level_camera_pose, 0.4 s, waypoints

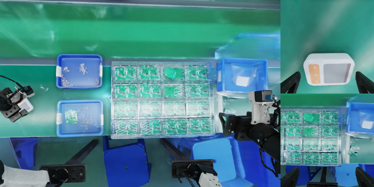R 347 502 -19, -3 89 45, 100 2 3, 94. L -509 783 17, 2 100 -5, 63 -5 -77, 94. Camera 816, 7 99 10, 100 -7 0
R587625245497589545600502503094 L373696254502600495563495423094

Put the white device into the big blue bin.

L374699253502600495563495423094
